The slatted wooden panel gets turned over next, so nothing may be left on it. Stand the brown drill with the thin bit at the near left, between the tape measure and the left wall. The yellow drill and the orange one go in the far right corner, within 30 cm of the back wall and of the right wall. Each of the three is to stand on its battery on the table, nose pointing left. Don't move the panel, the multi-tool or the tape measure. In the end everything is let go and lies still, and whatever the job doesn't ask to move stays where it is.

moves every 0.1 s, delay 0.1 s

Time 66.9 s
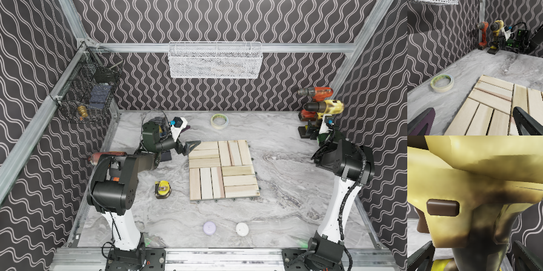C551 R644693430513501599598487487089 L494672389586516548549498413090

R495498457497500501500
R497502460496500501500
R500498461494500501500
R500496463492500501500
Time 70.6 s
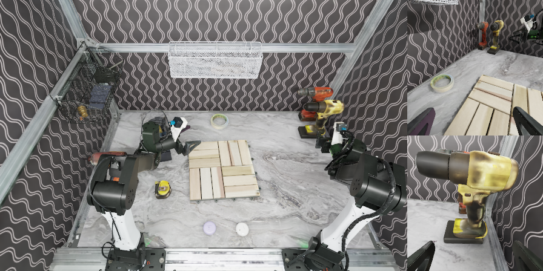C551 R640681401513518598598484490089 L494672389586516548549498413090

done
